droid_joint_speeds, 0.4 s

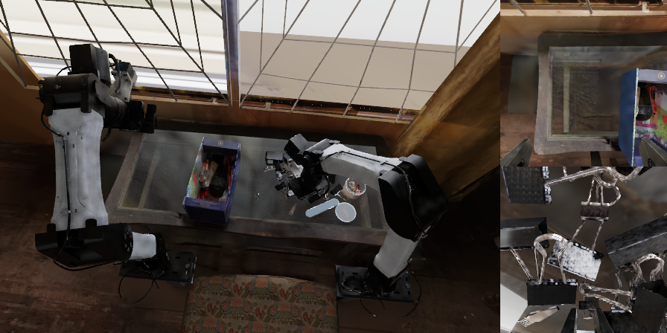R joints 39 106 67 -51 0 6, 250 -108 25, 0 0 -100, 54 -84 0, 17. L joints 13 77 98 -83 6 12, 279 355 310, 48 1 -88, -1 -100 -2, 95. Camera -141 46 867, 50 3 -87, 8 -100 2

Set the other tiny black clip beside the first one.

[0.00, 0.01, 0.00, 0.00, -0.01, -0.02, 0.98, 0.00, 0.00, 0.00, 0.00, 0.00, 0.00, 0.00]
